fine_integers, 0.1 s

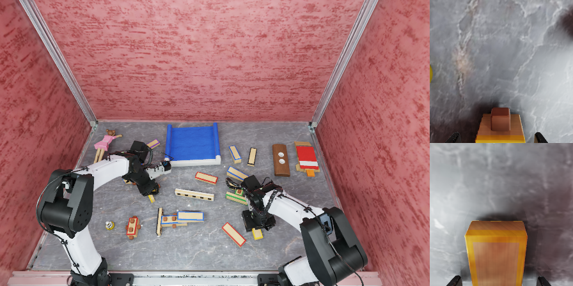R 193 -217 17, 0 0 -100, 21 -98 0, 57. L 351 192 27, 13 -22 -97, -85 -53 0, 56. Camera -126 -62 893, 64 0 -77, 0 -100 0
19295,-21707,1689,31206,3340,-75,5672,35060,19166,2747,26146,-14546,3441,5619

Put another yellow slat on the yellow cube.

19310,-21699,1687,31209,3339,-64,1446,35093,19160,2741,26148,-14551,3465,1399
